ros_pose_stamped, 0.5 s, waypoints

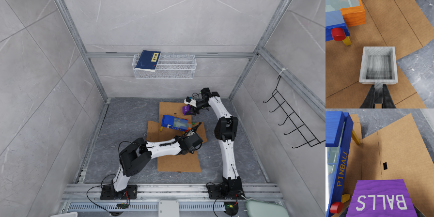R 517 -125 103, 6 77 -64, 100 -9 -2, 57. L 264 -114 71, 51 -30 -81, -48 -88 3, 10. Camera -114 64 889, 64 -1 -77, 0 -100 1
right_pose: {position: {x: 0.5173, y: -0.1253, z: 0.1026}, orientation: {x: -0.671, y: -0.608, z: -0.309, w: 0.291}}
right_gripper: {position: 0.0575}
left_pose: {position: {x: 0.2642, y: -0.1142, z: 0.0709}, orientation: {x: 0.922, y: -0.231, z: 0.297, w: 0.090}}
left_gripper: {position: 0.0095}

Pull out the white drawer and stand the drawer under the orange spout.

right_pose: {position: {x: 0.5170, y: -0.1245, z: 0.1038}, orientation: {x: -0.670, y: -0.606, z: -0.311, w: 0.294}}
right_gripper: {position: 0.0470}
left_pose: {position: {x: 0.2715, y: -0.1104, z: 0.0651}, orientation: {x: 0.920, y: -0.227, z: 0.312, w: 0.069}}
left_gripper: {position: 0.0000}
